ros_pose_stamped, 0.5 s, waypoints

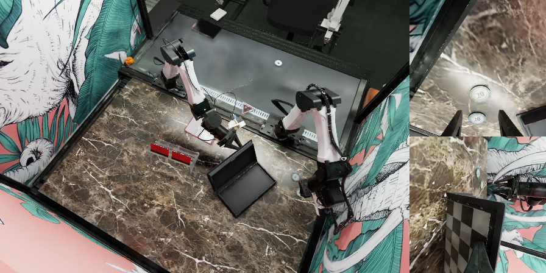R 200 174 106, 7 93 -37, 4 37 93, 0. L 232 492 68, 2 0 -100, 65 -76 2, 44. Camera 687 270 1150, -40 -22 -89, -47 88 -1
right_pose: {position: {x: 0.1998, y: 0.1739, z: 0.1064}, orientation: {x: 0.039, y: 0.826, z: 0.562, w: 0.019}}
right_gripper: {position: 0.0000}
left_pose: {position: {x: 0.2324, y: 0.4925, z: 0.0681}, orientation: {x: 0.939, y: 0.344, z: 0.009, w: 0.006}}
left_gripper: {position: 0.0437}

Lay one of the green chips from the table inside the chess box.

right_pose: {position: {x: 0.2001, y: 0.1744, z: 0.1058}, orientation: {x: 0.037, y: 0.827, z: 0.560, w: 0.021}}
left_pose: {position: {x: 0.2240, y: 0.4904, z: 0.0617}, orientation: {x: 0.941, y: 0.339, z: -0.008, w: 0.001}}
left_gripper: {position: 0.0450}
